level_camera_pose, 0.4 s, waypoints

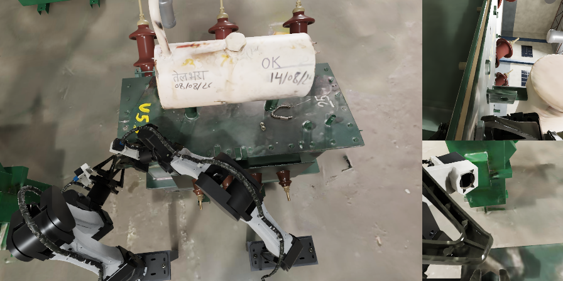R -314 786 255, -91 42 -4, -1 8 100, 15. L -330 782 241, 35 13 93, -1 -99 14, 77. Camera 803, -1 92 38, 100 1 0
R421697314409542496499508600015 L418695310535513593499401514077

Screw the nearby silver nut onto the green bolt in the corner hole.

R421695313413548508514508599000 L418694311536511593501401511076
